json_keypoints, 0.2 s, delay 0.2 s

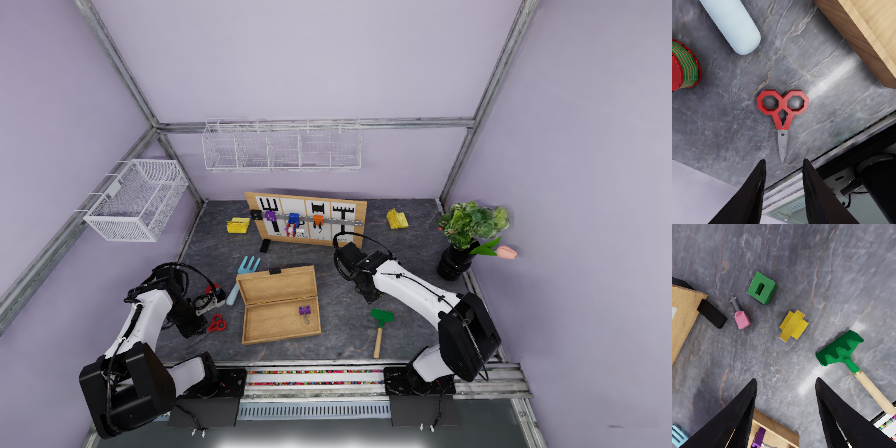R 255 -171 103, 30 -14 -94, -83 -53 -19, 58. L 146 364 64, -1 0 -100, -71 -70 1, 36. Camera -120 -66 886, 63 0 -77, -1 -100 -1
{"right": {"points": [218.2, -153.9, 216.3, 286.8, -150.0, 110.5, 222.6, -191.3, 95.9]}, "left": {"points": [147.6, 363.8, 183.5, 126.3, 344.8, 63.7, 166.1, 383.9, 63.4]}}

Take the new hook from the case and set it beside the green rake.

{"right": {"points": [182.1, -116.6, 207.5, 266.0, -106.1, 114.0, 219.8, -165.2, 97.5]}, "left": {"points": [149.6, 364.6, 185.8, 128.9, 345.3, 65.9, 168.9, 384.8, 65.8]}}
